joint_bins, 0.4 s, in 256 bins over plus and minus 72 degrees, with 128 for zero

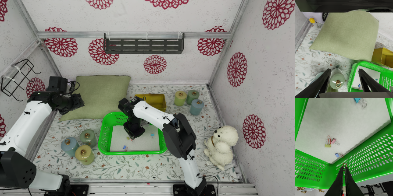R joints 45 118 100 -74 -14 91, 244 -4 104, -18 13 -98, -71 -70 4, 6. L joints -2 84 80 -55 0 -26, 362 292 234, 55 -2 -84, 33 -91 24, 70. Camera -143 -77 861, 67 0 -75, 0 -100 1

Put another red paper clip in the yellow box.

128 128 128 128 128 128 0 128 128 128 128 128 128 192
